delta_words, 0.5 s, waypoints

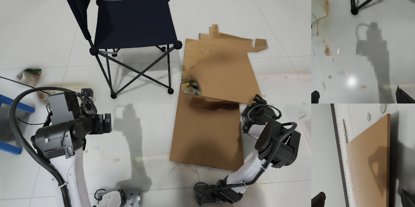R 566 804 432, 36 33 87, -13 95 -30, 91. L -222 542 213, -2 86 50, 100 0 3, 92. Camera 854, 0 89 47, 100 0 0

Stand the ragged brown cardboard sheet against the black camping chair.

R right 8 up 3 away 41 tipaway 2 tipright 1 open 1 L right 0
